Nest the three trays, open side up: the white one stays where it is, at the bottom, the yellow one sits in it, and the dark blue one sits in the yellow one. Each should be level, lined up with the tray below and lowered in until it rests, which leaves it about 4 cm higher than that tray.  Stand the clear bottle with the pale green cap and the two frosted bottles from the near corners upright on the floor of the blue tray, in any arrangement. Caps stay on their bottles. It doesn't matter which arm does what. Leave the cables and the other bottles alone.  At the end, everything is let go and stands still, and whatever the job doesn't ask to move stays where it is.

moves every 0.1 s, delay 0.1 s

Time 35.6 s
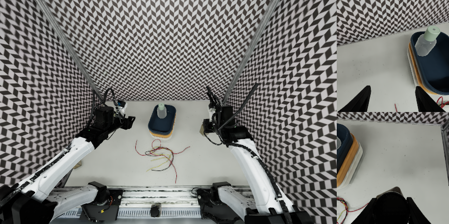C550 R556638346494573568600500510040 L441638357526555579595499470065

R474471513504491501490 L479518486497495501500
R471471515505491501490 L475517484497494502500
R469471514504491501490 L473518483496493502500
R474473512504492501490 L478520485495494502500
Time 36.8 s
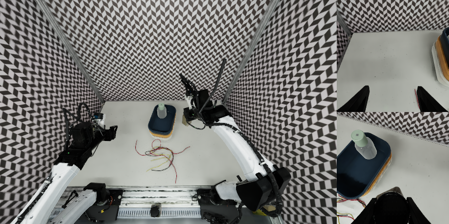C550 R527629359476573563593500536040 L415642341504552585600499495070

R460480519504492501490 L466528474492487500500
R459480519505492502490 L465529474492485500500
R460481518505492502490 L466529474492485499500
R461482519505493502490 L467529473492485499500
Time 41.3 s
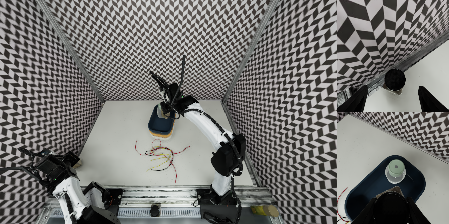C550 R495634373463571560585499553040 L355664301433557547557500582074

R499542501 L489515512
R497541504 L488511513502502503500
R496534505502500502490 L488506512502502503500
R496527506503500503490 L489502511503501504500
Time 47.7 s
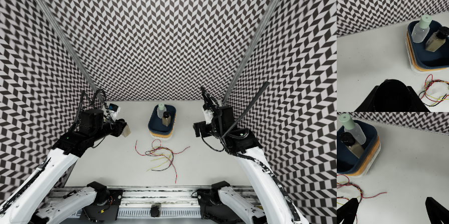C550 R546629337483571568597500524094 L439630342525563573595500467040

R499497500 L545475523508510496490
R499498500 L545476524508509496490
R499498500 L543477524508508496490
R499498500 L543479524508508496490
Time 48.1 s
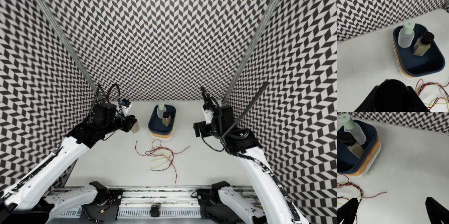C550 R546629337483571568597500524094 L453629347534564569590500457040

R499498500 L544479524508508495490
R500498500 L544479523508507495490
R500498501 L545479523508507495490
R500498501 L543478522508506495490
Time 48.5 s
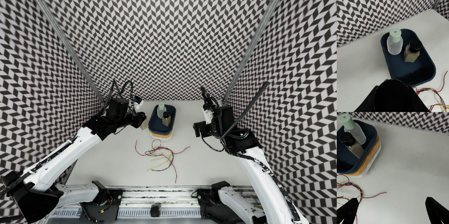C550 R546629337483571568597500524094 L466629353540564566586500449040

R500498500 L532479518508504495490
L527483516507503495490
L523487514507503495490
L524488514507503495490
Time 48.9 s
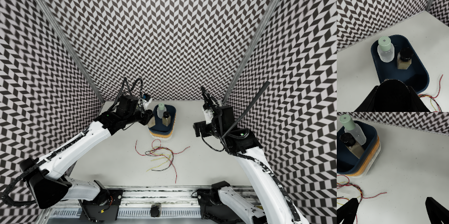C550 R546628337483571568597500524094 L475630357543563564583500444040

L522489513507503495490
L517485511507502495490
L513484509507501495490
L511484509508501495490
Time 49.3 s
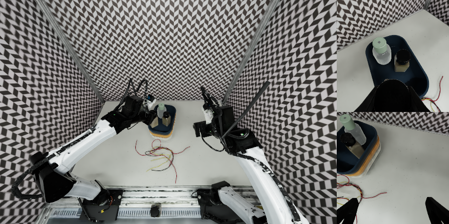C550 R546628337483571568597499525094 L479633359544564563582500443040

L511487508507501495490
L511491508507501495490
L510496507506501496490
L510500506505501496490
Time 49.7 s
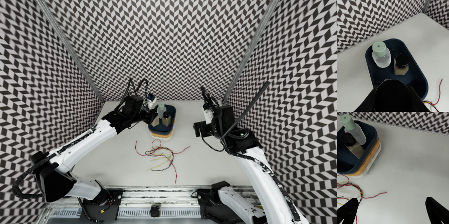C550 R546628337483571568597499525094 L480631360546561565582500443040

L508501505504501497490
L507500504503501497490
L507497504504501497490
L506496504504501497490
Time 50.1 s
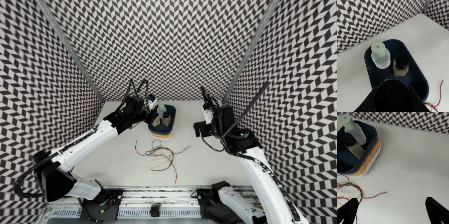C550 R546628337483571568597499525094 L481633360546560565582500442040

L506496503504501497490
L506496503503501498490
L505496502503501498490
L504496502502500498490
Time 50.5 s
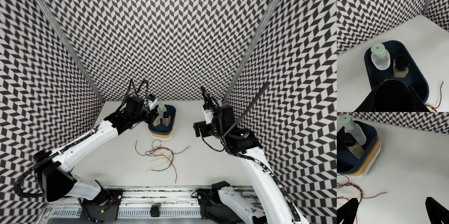C550 R546628337483571568597499525094 L481633361547559566582500442040

L503497501
hold
hold
hold
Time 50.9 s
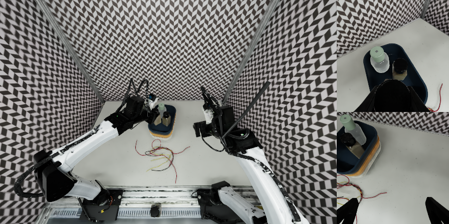C550 R546628337483571568597499525094 L482631361548557567581500442040

hold
L499509500
L499517500
L499527500
L499530500
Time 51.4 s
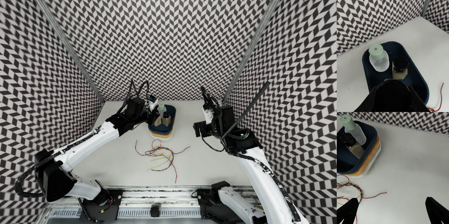C550 R546628337483571568597499525094 L482636361548558566581500442040

L500529502
L501528504503500498490
L502523505504500498490
L503519506504500498490
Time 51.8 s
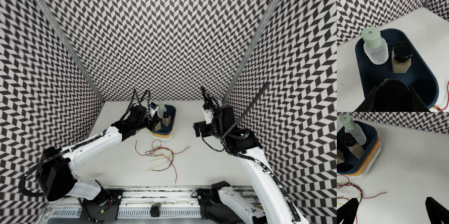C550 R546628337483571568597499525094 L481648359547560565581499442041

L503510506504500498490
L502503506503500498490
L501497505503500498490
L501496503
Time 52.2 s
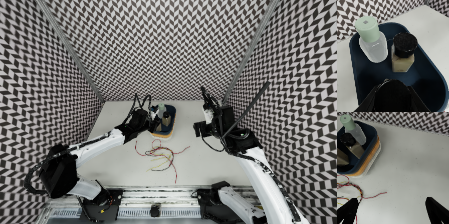C550 R546628337483571568597499525094 L482654360547559566581499442041

L500498502
hold
hold
hold
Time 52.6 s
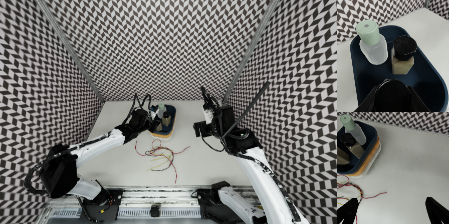C550 R546628337483571568597499525094 L482653361548557566581499442040

L499500501500500500522
L499500501500500500522
L499500501500500500520
L498503499
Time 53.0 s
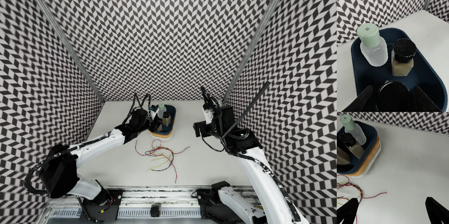C550 R546628337483571568597499525094 L483652361549556567581499442060

L498505497
L498505497
L497494494
L494483491
L491465487
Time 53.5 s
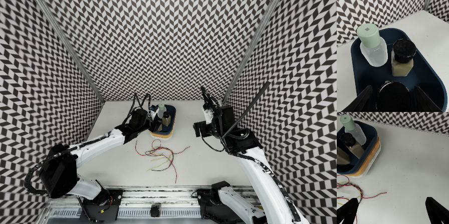C550 R546628337483571568597499525094 L482653361548557567581499442061

L490445486
L487433484
L484436482
L475457478499498501514
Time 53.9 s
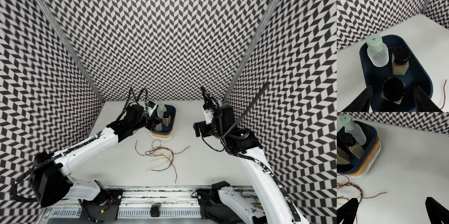C550 R546628337483571568597499525094 L480638358549555567581499442061

L471477477497497502514
L474491481497497503507
L475497485497496502512
L477502486497497503512
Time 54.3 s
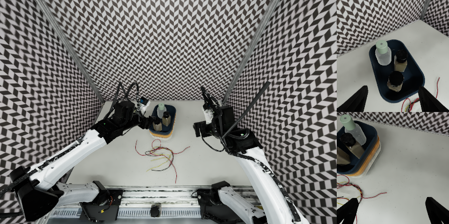C550 R546628337483571568597499525094 L474628352548554569582499443076

L476505487497496503507
L479502488498497502500
L484501491498497501500
L486501492499498501509
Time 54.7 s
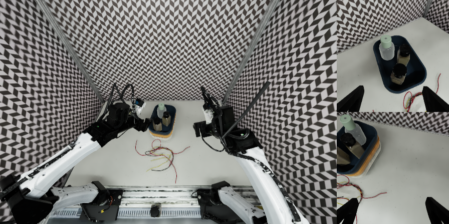C550 R546628337483571568597499525094 L469628349546556569584499445085

L487502493498498501509
L487502492498498502505
L487500492
L487500492499498501500
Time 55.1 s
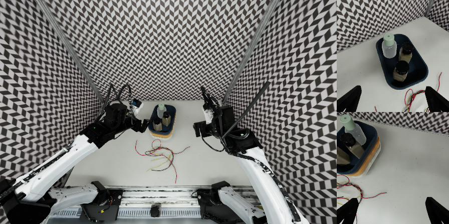C550 R546628337483571568597499525094 L466628348545556570584499446093

L488501493
L491502494
L494503495
L495503496
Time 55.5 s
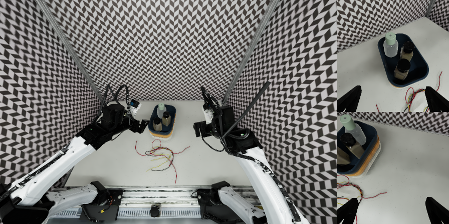C550 R546628337483571568597499525094 L464627347544556570585499447093

L495503496
L495501497
L497500498
L498500499
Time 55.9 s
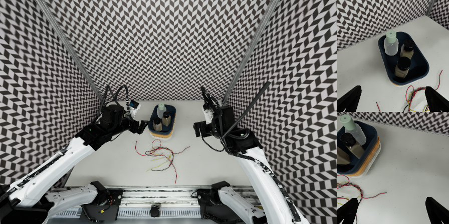C550 R546628337483571568597499525094 L463628346543557570585499447093

hold
hold
hold
hold
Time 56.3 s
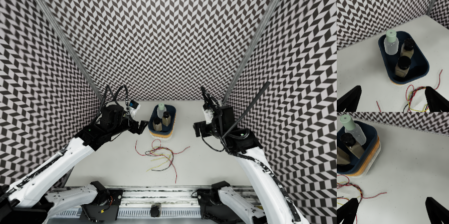C550 R546628337483571568597499525094 L463628346543557570585499448093

hold
hold
hold
hold
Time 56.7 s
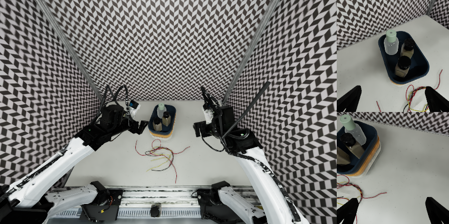C550 R546628337483571568597499525094 L463628346543557570585499448093

hold
hold
hold
hold
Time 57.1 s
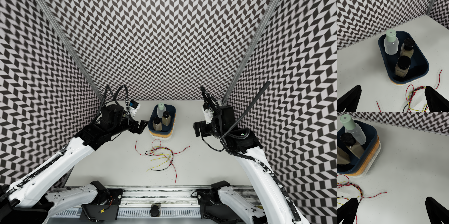C550 R546628337483571568597499525094 L463628346543557570585499448093

hold
hold
hold
hold
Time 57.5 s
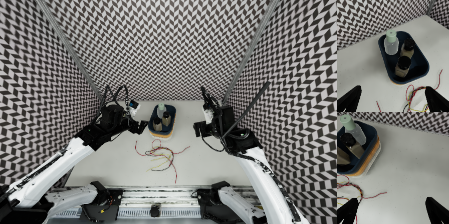C550 R546628337483571568597499525094 L463628346543557570585499448093

done
